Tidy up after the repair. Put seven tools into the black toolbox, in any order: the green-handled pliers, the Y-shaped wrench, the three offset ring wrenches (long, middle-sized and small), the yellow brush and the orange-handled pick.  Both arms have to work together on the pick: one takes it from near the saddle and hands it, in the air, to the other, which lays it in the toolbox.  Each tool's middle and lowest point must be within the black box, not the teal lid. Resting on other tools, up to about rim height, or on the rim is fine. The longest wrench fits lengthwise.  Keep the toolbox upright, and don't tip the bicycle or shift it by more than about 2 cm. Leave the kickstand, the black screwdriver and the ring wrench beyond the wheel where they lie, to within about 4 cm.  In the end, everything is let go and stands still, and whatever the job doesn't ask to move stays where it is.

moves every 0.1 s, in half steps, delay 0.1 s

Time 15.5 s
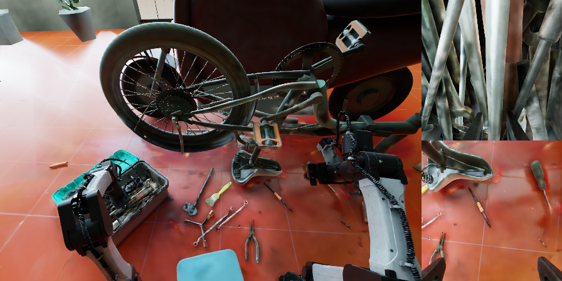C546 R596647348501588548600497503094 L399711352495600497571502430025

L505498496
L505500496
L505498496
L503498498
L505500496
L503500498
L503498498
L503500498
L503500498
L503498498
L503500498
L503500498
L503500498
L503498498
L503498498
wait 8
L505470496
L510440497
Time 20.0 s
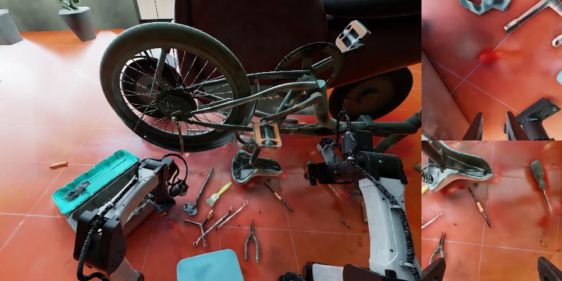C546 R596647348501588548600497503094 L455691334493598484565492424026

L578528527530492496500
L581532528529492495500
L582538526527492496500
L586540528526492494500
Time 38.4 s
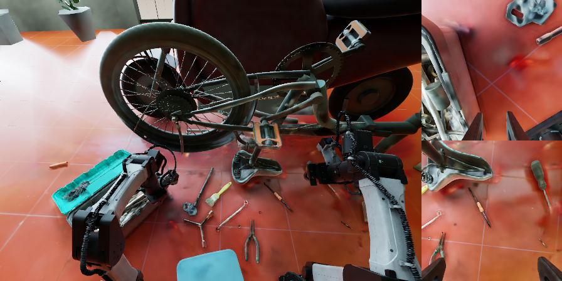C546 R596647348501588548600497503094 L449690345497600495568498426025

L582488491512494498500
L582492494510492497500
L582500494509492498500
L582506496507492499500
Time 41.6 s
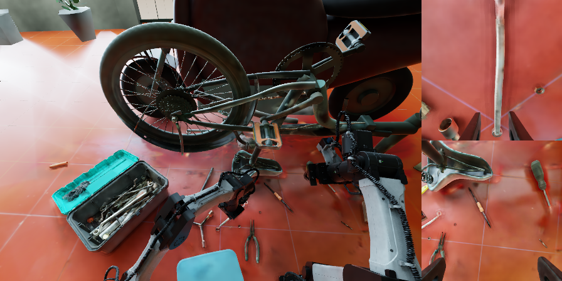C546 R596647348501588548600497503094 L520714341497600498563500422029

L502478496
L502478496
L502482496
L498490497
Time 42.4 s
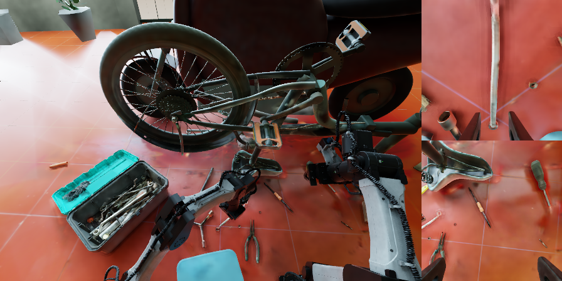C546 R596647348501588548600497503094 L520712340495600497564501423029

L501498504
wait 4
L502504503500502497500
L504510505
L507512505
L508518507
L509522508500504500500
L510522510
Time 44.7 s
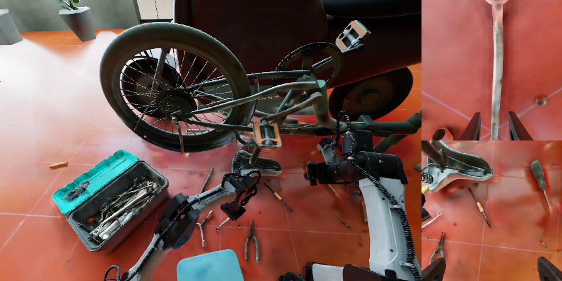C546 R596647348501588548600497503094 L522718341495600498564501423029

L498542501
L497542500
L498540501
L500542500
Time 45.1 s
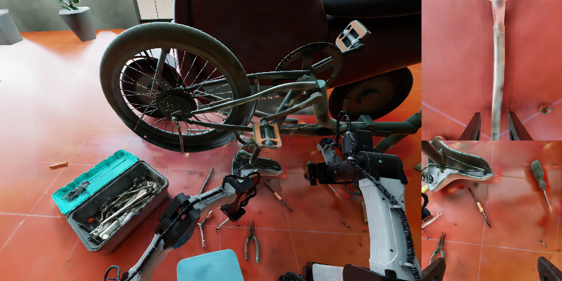C546 R596647348501588548600497503094 L522721341495600497564501423029

L498542501
L497540500
L500500500500500500500
hold
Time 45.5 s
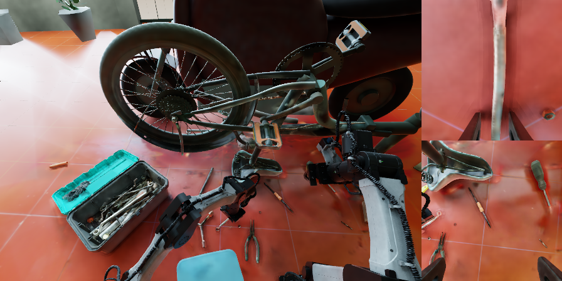C546 R596647348501588548600497503094 L522722341495600498564501423029

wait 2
L501502502502500499471
L501502502502500499471
L501502502502500499489
L501502502500500500495
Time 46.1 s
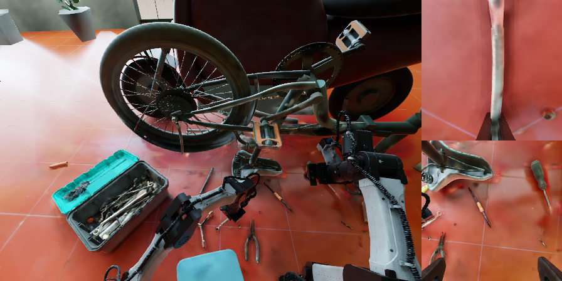C546 R596647348501588548600497503094 L522722341495600498564501423007

L501502502502500499494
L503502500502500499494
L493484501
L483466501
L463450502
L443436499502498499494
L426424500
L421416507505498496494
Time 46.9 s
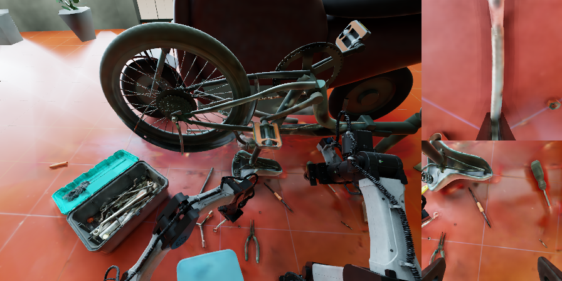C546 R596647348501588548600497503094 L515718340494600497565501424007

L418418509506498495494
L418426504505500496494
L442446501
L447452501
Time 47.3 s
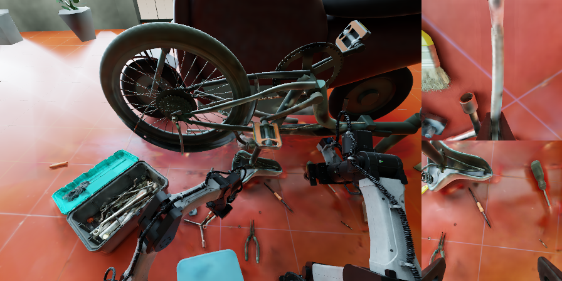C546 R596647348501588548600497503094 L505710342496600499567502426007

L449458497502504499494
L445458495
L453456496
L460458498503502498494
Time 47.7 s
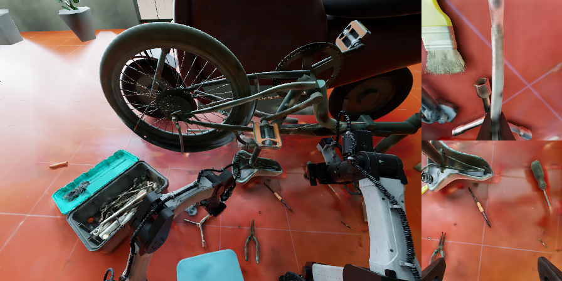C546 R596647348501588548600497503094 L499707342496600499567502426007

L464462493
L464466493
L464468493
L464468493
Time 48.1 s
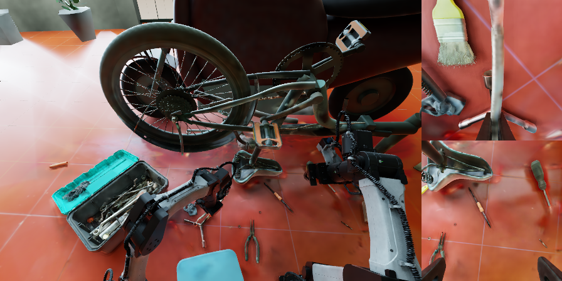C546 R596647348501588548600497503094 L497706342496600500567502426007

L465466492
L468466492
L473470491
L475472492
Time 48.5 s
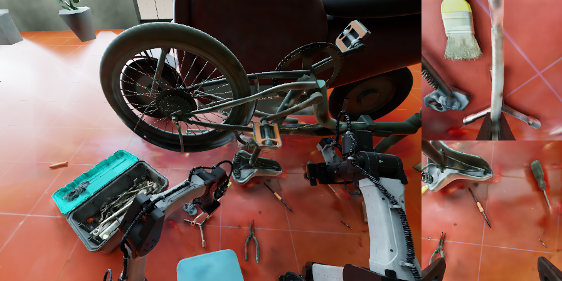C546 R596647348501588548600497503094 L494705343497600500567502426007

L478474489
L480476491
L480476491
L480476491
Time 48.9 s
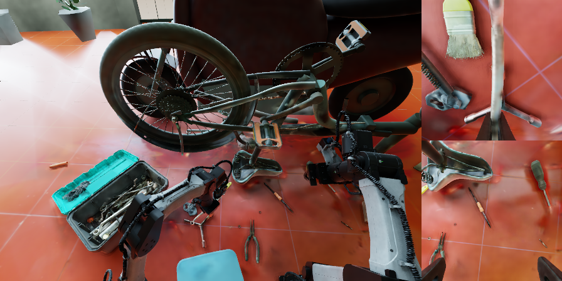C546 R596647348501588548600497503094 L494704343497600500567502426007

L484478492
L491486495
L496496495
L499504496
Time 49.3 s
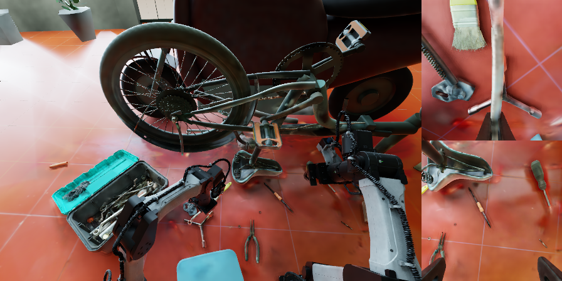C546 R596647348501588548600497503094 L492701342497600500566502425007

L500504497
hold
hold
hold
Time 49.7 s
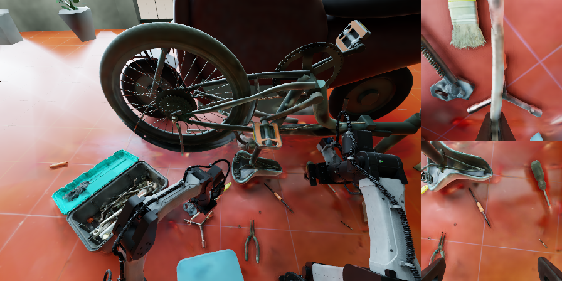C546 R596647348501588548600497503094 L491701341496600500566502425007

L483492501502498499494
L463484504
L438472506503496500494
L429462511504496499494
L424460507
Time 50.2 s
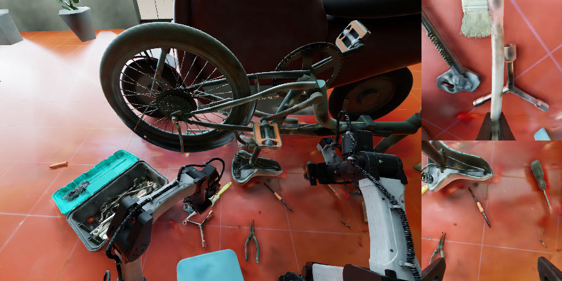C546 R596647348501588548600497503094 L484699342497600500569503427007

L421464504502500499494
L418468504
L418470504498502501494
L420472502
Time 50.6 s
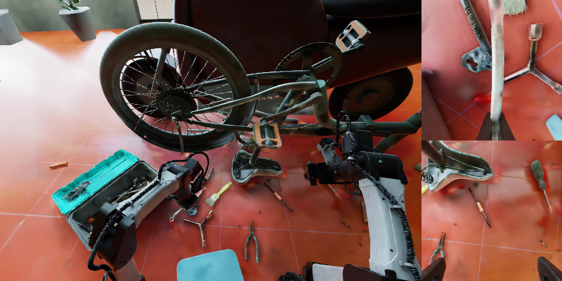C546 R596647348501588548600497503094 L468692344497600502571503430007

L420474502498504501494
L420476502
L418474504498502501494
L421476504
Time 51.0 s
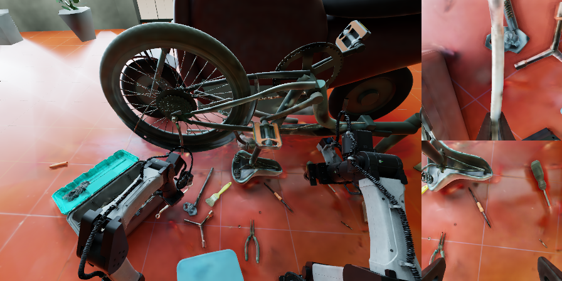C546 R596647348501588548600497503094 L456689346497600502572504431007

L423476506
L423476510499504498494
L423474516
L424472520500504497494
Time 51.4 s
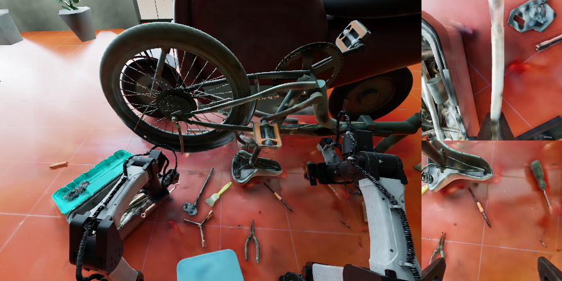C546 R596647348501588548600497503094 L440686346496600499574502433007

L426474523
L428482522500504497494
L427494520
L427508517496504495494
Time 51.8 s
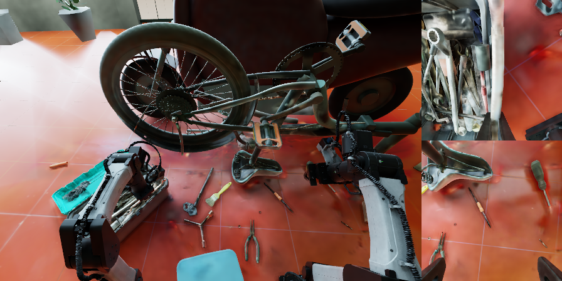C546 R596647348501588548600497503094 L428683348496600501575504434007

L424518517495504497494
L430534512495502497494
L435544508
L445558505499502496494
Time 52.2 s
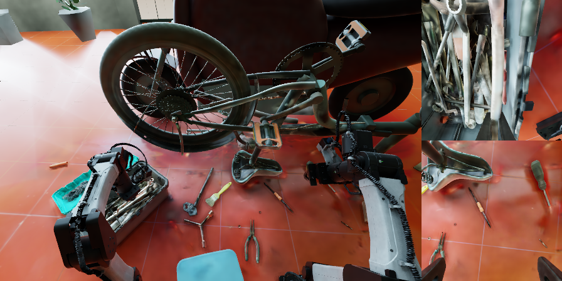C546 R596647348501588548600497503094 L415685347496600498577502436007

L452576500
L463586502500502497494
L472584507
L480568516507502499494
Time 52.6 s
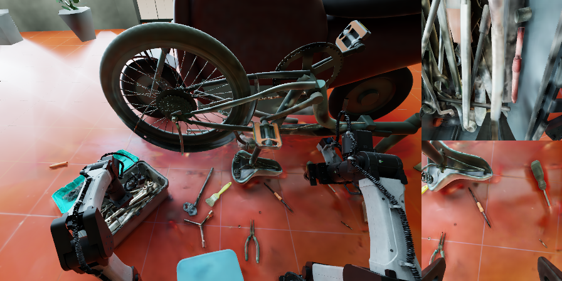C546 R596647348501588548600497503094 L408697341497600494577498436007

L485560522508502501494
L487552523508500501494
L489550522507500499494
L489546519
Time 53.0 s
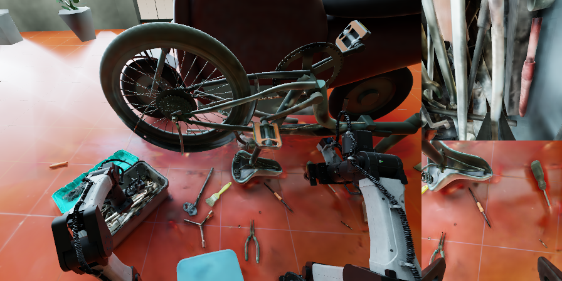C546 R596647348501588548600497503094 L407703341497600496577500436007

L489540519
L494540518
L495540517
L497540515
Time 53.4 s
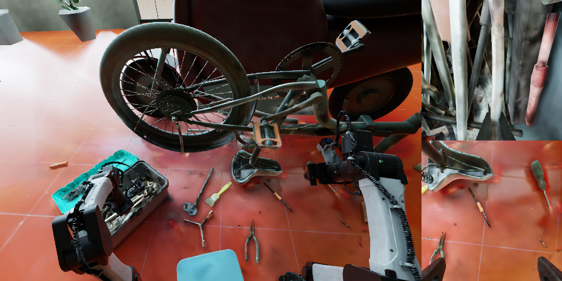C546 R596647348501588548600497503094 L406705341496600497577501436007

L497540515
L497534515
L497530515
L497524515
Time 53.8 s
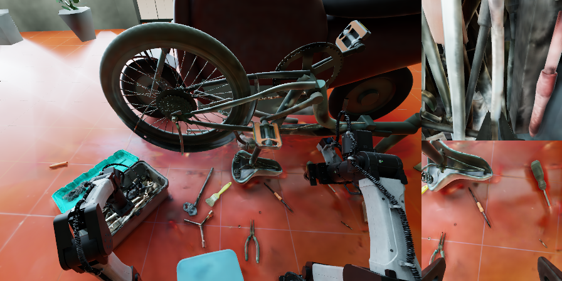C546 R596647348501588548600497503094 L406708342496600497577501436007

L498522514502500499519
L499522511500500497519
L499522511500500497515
L499520508
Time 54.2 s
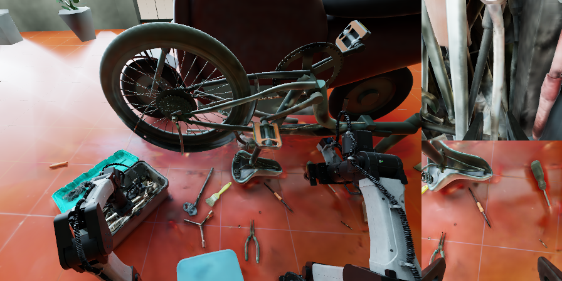C546 R596647348501588548600497503094 L406709343496600497577501436024

L501514507
L501506504
L502500503
hold
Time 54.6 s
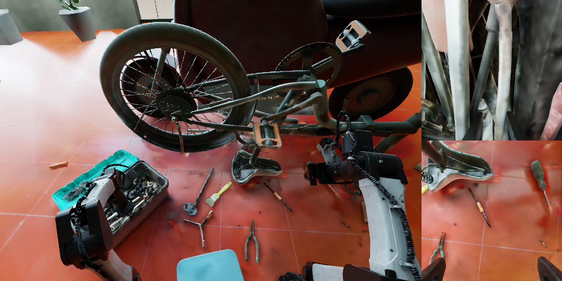C546 R596647348501588548600497503094 L406711343497600497577501436024

hold
hold
hold
hold
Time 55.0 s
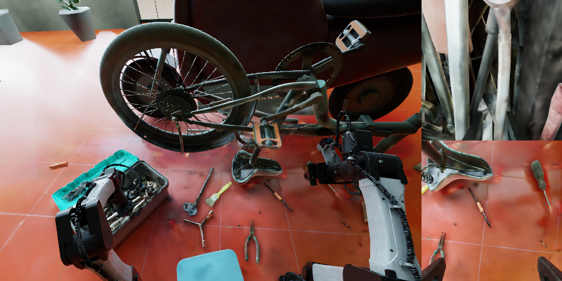C546 R596647348501588548600497503094 L406711343497600498577501436024

L501472504
L502446509500498500500
L506416521500494500500
L511394530499490498500
L531390532496484495500
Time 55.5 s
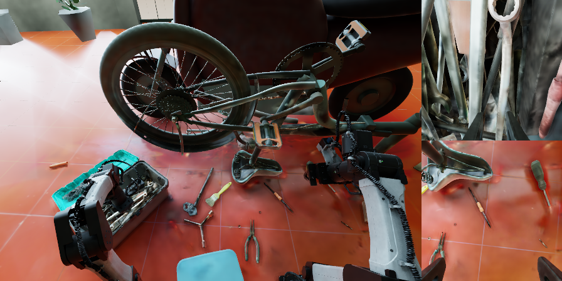C546 R596647348501588548600497503094 L404699350496600503578505438024

L551396528493480491500
L576422511488478489500
L586438498486476488500
L593458479487476490500
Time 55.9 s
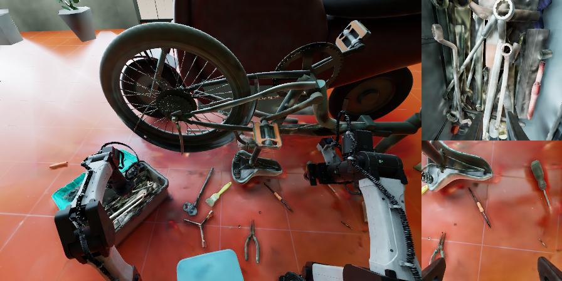C546 R596647348501588548600497503094 L412688356498600504582504442024

L594466476489476493500
L594474471492478493500
L593472469496478495500
L591472463499478498500
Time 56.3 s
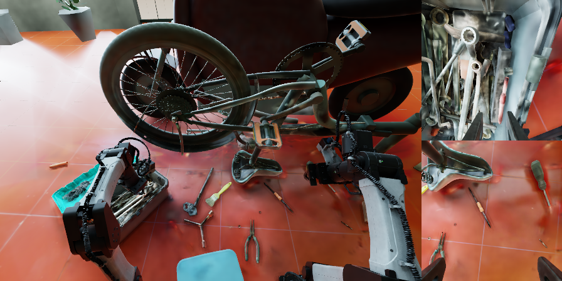C546 R596647348501588548600497503094 L428687355502600500585499448024

L590474459500478500500
L589478457502480499506
L586482460502480499506
L582486465503480500505
